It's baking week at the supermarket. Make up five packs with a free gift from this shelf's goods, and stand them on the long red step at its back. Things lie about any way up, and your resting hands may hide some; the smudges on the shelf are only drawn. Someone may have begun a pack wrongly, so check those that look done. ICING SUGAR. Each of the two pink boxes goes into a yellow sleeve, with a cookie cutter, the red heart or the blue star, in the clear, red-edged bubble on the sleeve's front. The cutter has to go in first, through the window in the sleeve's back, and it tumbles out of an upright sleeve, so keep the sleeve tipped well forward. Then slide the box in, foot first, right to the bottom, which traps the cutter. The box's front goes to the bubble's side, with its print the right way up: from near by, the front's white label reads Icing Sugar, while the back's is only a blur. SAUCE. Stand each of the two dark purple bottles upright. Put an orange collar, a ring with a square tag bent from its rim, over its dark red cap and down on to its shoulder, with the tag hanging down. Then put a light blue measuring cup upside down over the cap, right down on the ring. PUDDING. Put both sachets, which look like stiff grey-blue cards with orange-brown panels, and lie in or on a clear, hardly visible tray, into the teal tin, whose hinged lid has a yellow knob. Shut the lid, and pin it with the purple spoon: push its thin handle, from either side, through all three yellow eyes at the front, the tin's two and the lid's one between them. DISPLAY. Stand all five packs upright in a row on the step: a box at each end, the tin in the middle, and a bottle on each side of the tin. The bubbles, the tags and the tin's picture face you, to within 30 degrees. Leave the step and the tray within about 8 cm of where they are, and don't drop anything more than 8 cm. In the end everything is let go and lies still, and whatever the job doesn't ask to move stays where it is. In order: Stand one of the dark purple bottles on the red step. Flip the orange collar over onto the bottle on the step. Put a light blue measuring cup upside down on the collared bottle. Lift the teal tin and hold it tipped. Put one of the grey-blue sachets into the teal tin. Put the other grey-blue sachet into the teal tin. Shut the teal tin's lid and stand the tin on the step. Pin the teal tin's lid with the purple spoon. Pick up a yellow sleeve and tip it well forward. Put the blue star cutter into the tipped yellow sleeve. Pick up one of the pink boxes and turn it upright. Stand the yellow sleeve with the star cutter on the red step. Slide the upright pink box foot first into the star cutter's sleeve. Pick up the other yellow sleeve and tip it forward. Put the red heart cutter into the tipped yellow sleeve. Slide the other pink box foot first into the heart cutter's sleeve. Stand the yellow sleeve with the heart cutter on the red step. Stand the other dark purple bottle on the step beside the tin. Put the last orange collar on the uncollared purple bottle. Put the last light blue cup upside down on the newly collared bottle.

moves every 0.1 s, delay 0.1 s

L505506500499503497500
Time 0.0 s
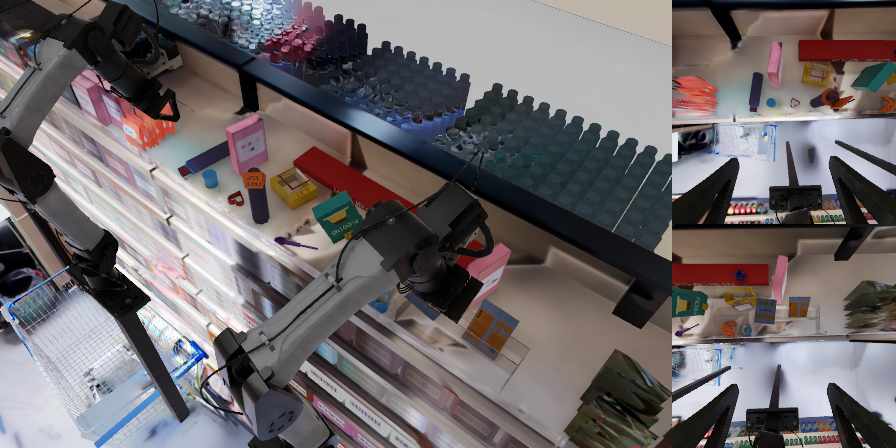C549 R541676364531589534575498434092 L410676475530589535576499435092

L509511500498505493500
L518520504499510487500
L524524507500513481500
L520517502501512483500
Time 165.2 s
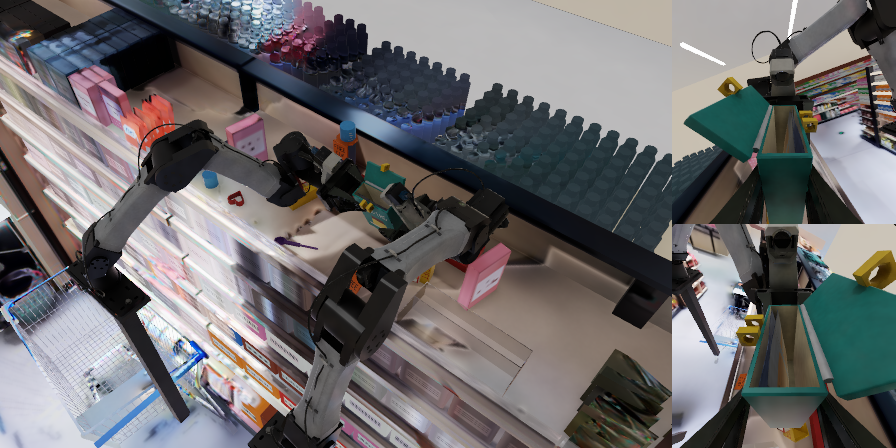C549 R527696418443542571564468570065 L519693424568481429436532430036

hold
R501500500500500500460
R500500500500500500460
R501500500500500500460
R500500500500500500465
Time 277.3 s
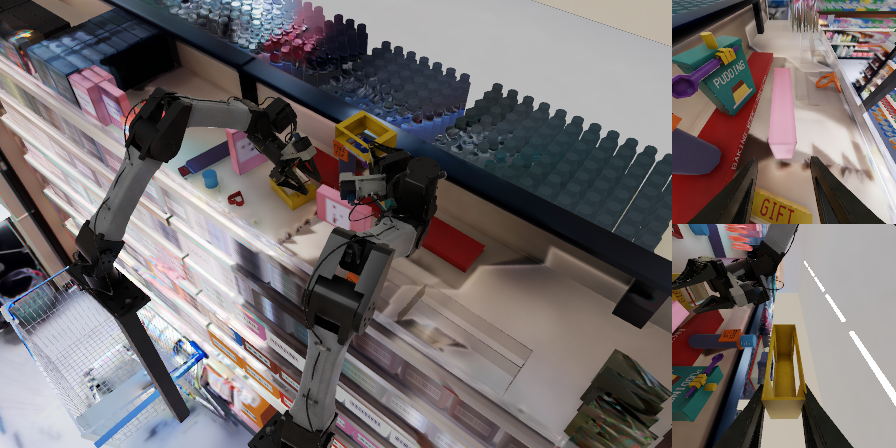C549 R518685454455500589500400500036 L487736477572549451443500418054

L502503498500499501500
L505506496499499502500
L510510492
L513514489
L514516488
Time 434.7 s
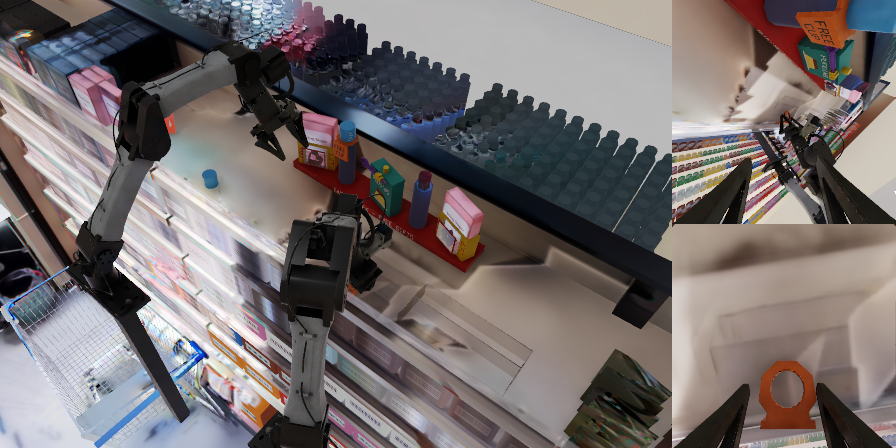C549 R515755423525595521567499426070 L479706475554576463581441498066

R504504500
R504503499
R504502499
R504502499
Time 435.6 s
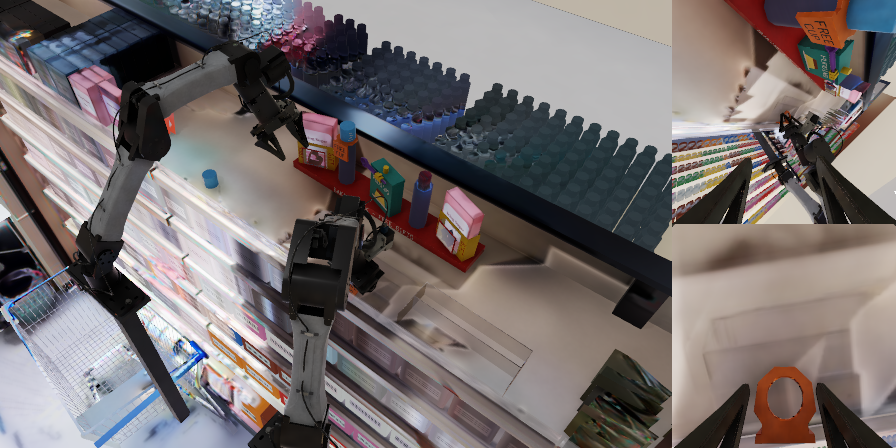C549 R516755423524595520566499425070 L479706475554576463581441498066

R499500500501500500460
R500500500501500500460
R500500500500500500460
R500499500500500500460
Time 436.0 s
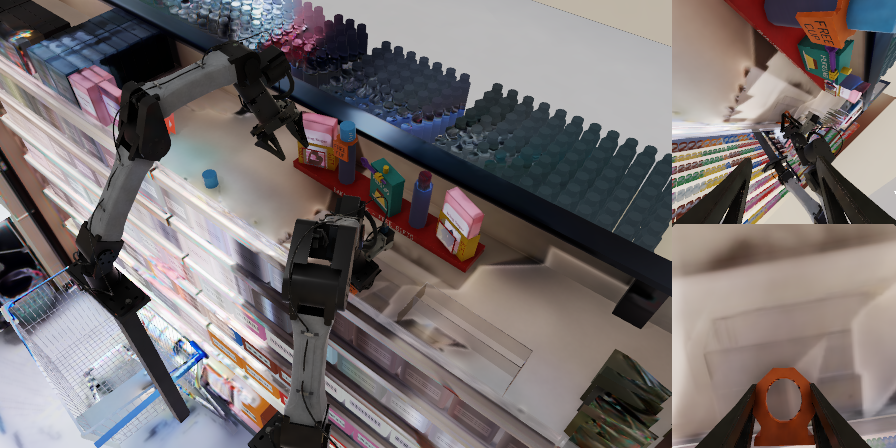C549 R516755423524595521567499425052 L479706475554576463581441498066

R500499500500500500460
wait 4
R500487501
R501474503501500500490
R501457504
R502441507504500499490
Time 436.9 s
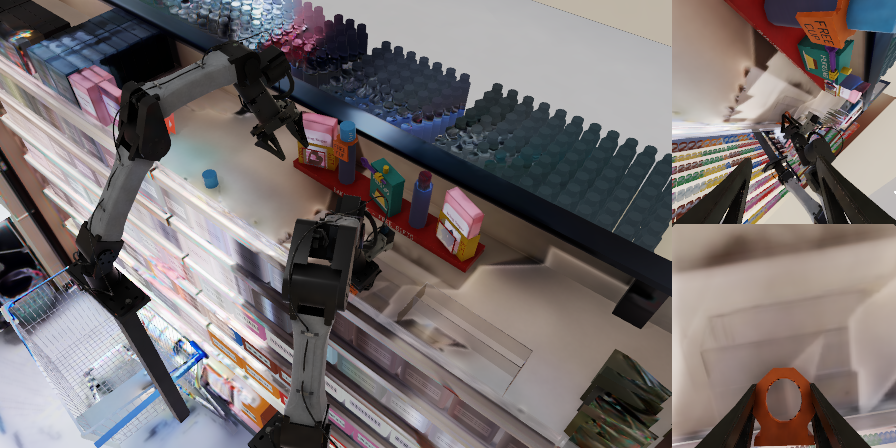C549 R517752422524596517566497425052 L479706475554576463581441498066

R505432512508502498490
R508430516511504498490
R519432528518508497490
R529431537523512496490
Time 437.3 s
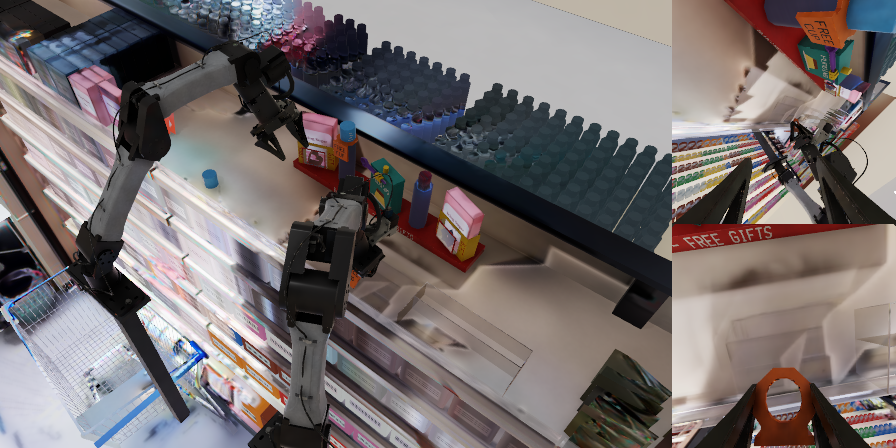C549 R519738424525595520565499424052 L479706475554576463581441498066

R535431540526514495490
R536431542527515495490
R537434542527516495490
R538438540526516494490
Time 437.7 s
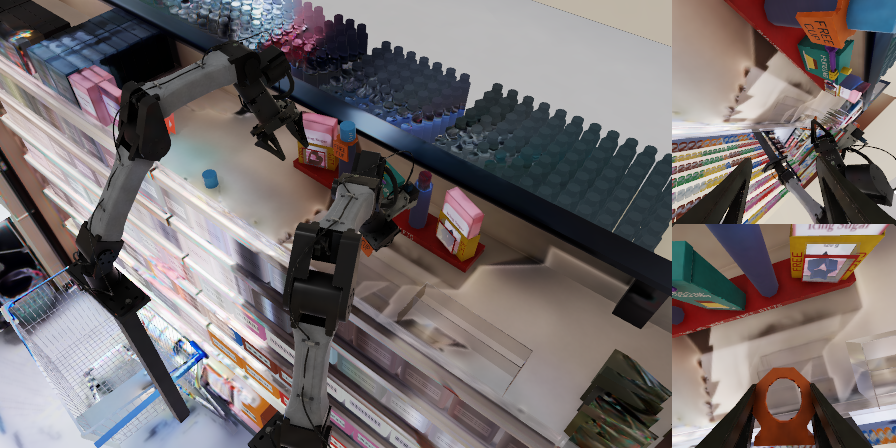C549 R530722437531587539554517418052 L479706475554576463581441498066

R538447539525517495490
R538457537523517495490
R536468534521516496490
R535473531519516496490
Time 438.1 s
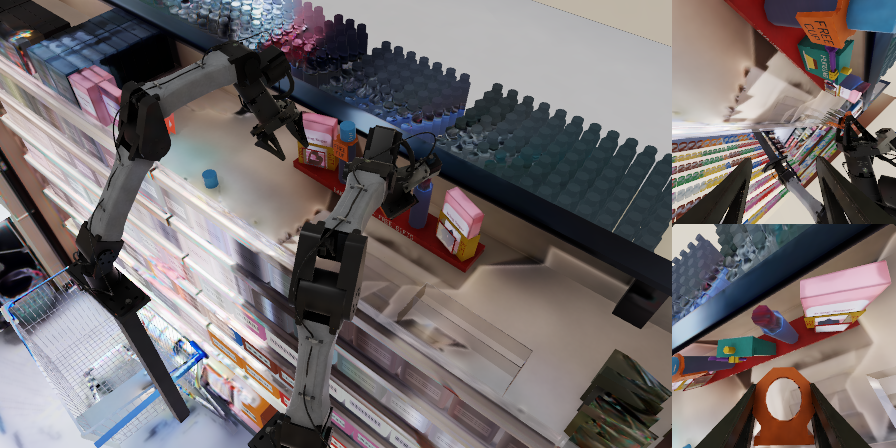C549 R541709449542573554544536418052 L479706475554576463581441498066

R528477524515513497490
R527478523515512497490
R525478523515512497490
R525479522515511497490
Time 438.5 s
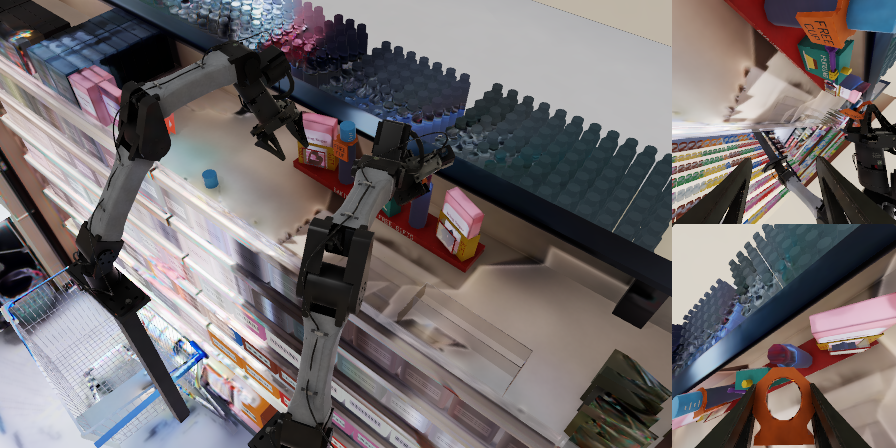C549 R548705457550563560537547420052 L479706475554576463581441498066

R519482516512509498490
R516490512509508498490
R513493510508507498490
R512496510507506498490
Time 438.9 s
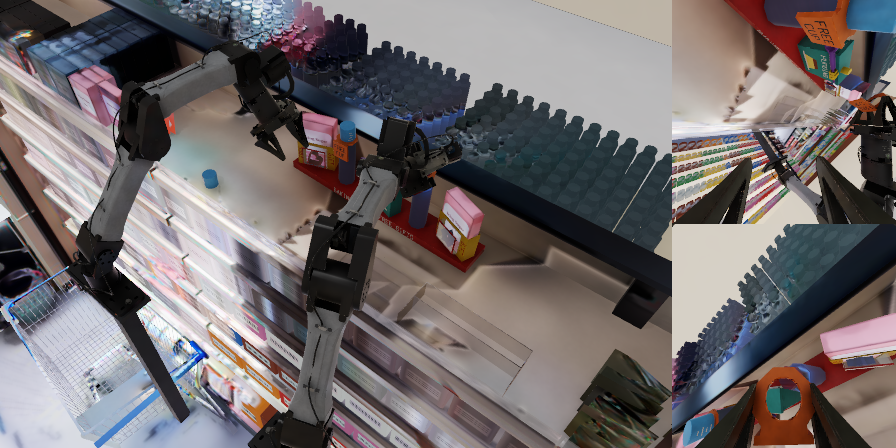C549 R553704462554556562533554423052 L479706475554576463581441498066

R511498508506505498490
R509500505505504498490
R507503503503504499490
R505508500501503499490
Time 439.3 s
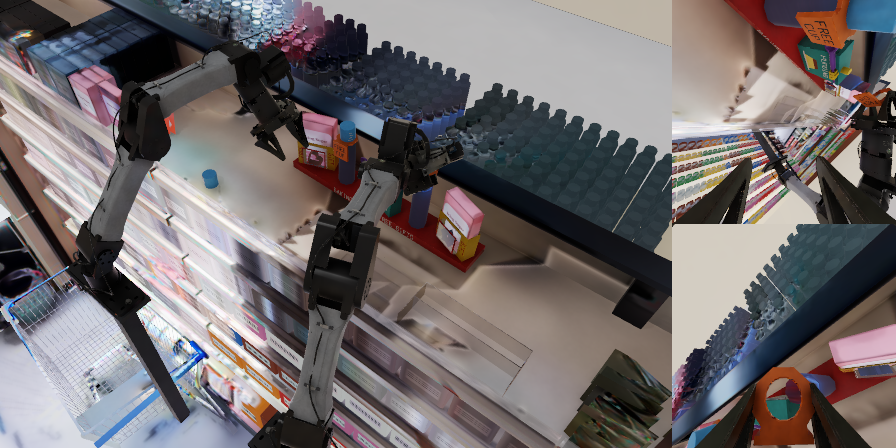C549 R554703464556552565533558425052 L479706475554576463581441498066

R504512500501503500490
R504512499
R504508499500503500490
R504505499
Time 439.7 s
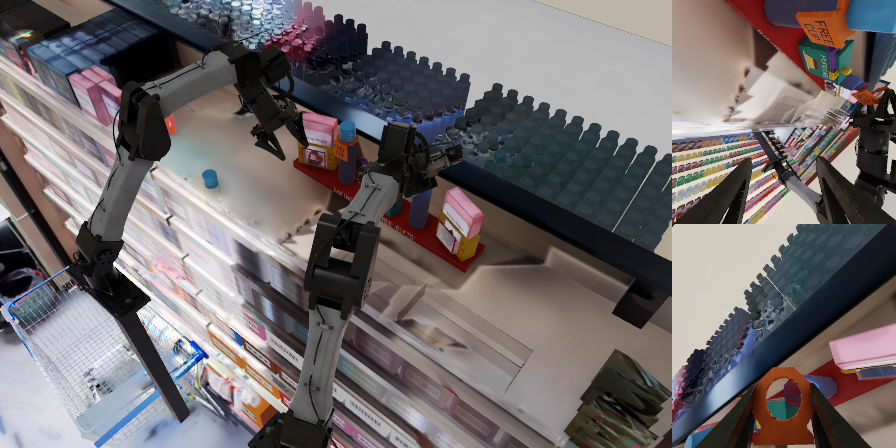C549 R554705464556552565533558425052 L479706475554576463581441498066

R504504499
R503504499
R504504499
R503503499
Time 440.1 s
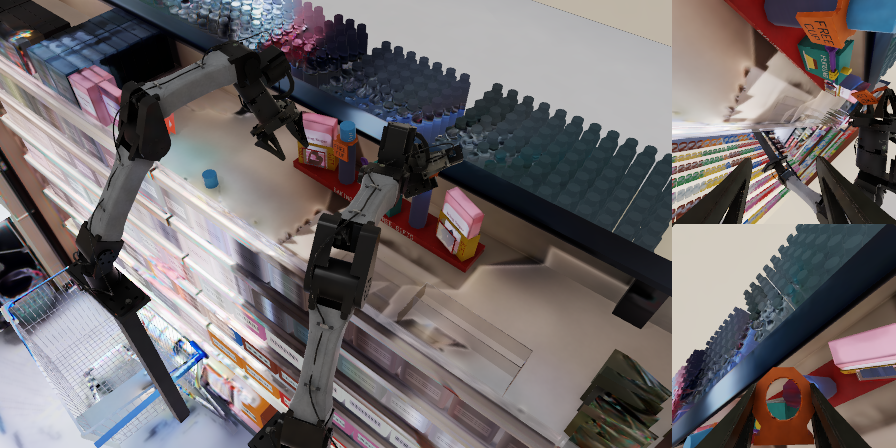C549 R555706464557551564532558425052 L479706475554576463581441498066

R502503499
hold
hold
hold
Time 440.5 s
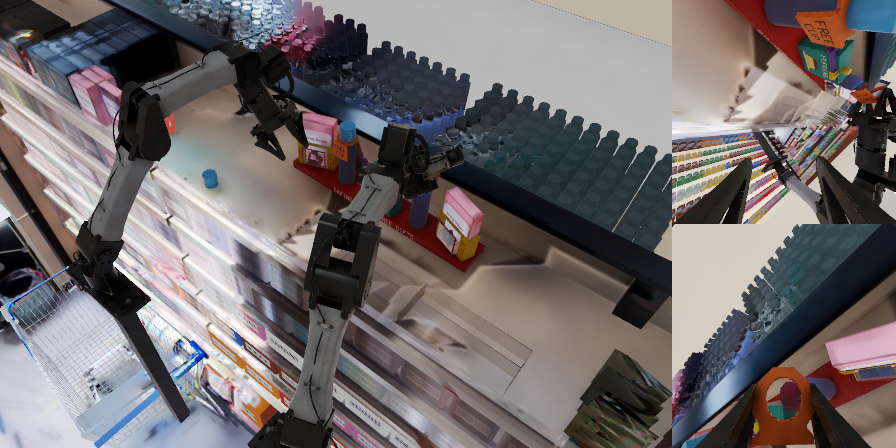C549 R555706464558551563531558425052 L479706475554576463581441498066

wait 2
R500502500
R500504500499499500490
R499506500
R500508501499498499490
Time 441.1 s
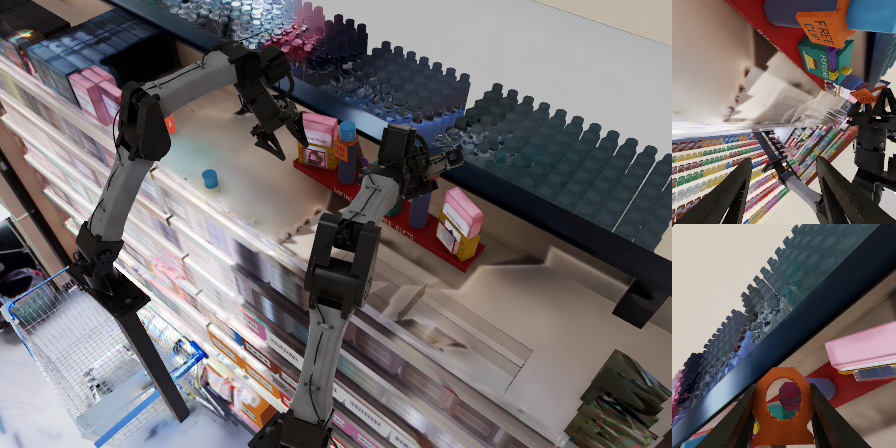C549 R555707464558551563531558425052 L479706475554576463581441498066

R500509501
R499510501
R499510501499498499490
R497507503
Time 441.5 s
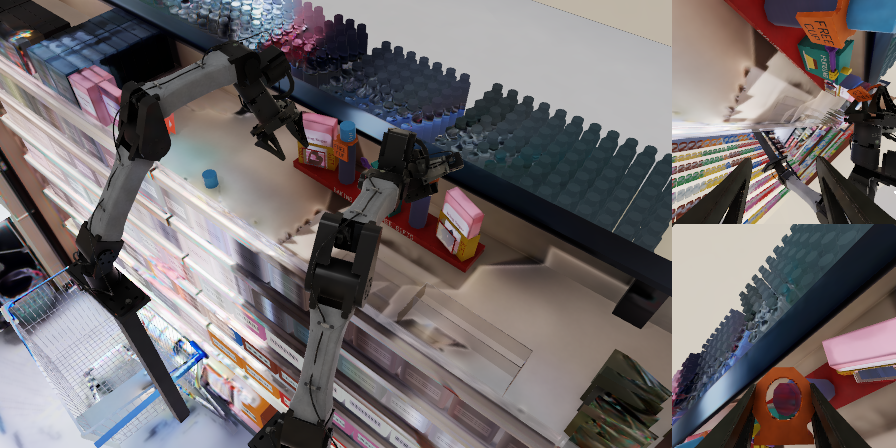C549 R556710464558551564531559425052 L479706475554576463581441498066

R494504504
R493502505
R492500506
R493499505
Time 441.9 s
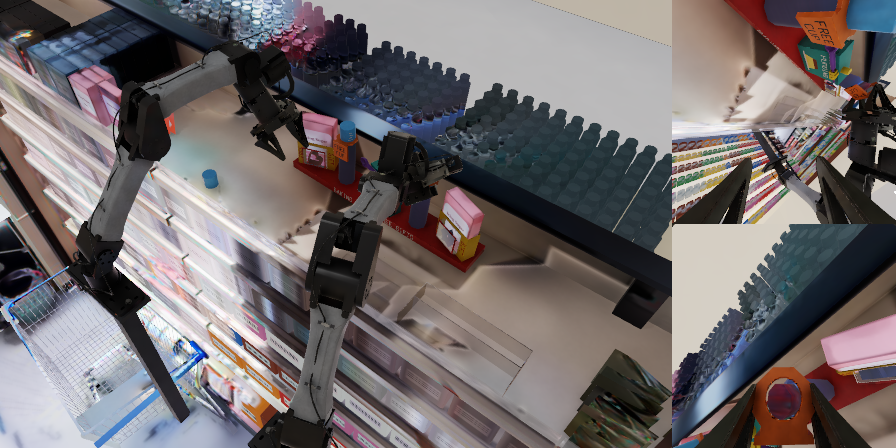C549 R556712464558551563531558425052 L479706475554576463581441498066

R495497504
R494495505
R494495505
R494495505
R495494504
R495494504
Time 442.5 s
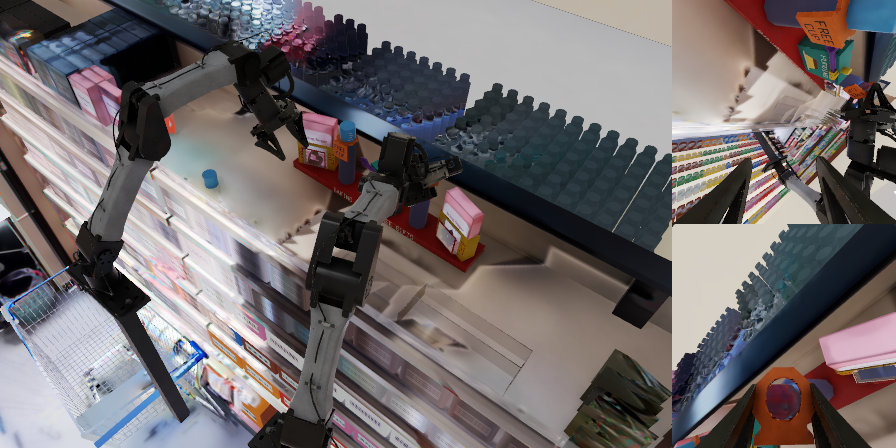C549 R555713464558552563531558424052 L479706475554576463581441498066

R496494504
R498494503
R500495502
R500497500
